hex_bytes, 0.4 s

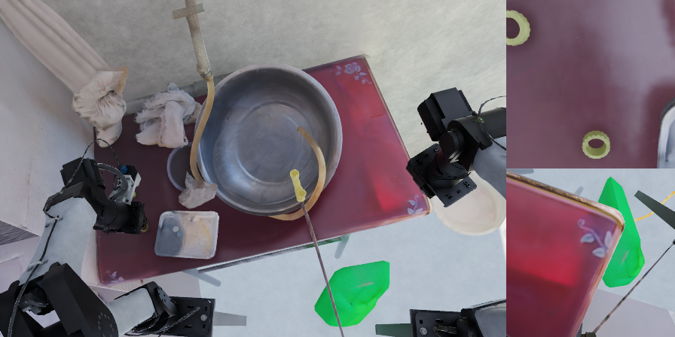R 242 725 249, -3 100 3, 51 4 -86, 0. L -392 802 229, 0 99 14, 100 1 -9, 41. Camera 855, -13 91 39, 99 14 0

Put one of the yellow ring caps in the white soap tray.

800800800800800800FFF7F27FC8BD7F37FC8048D3
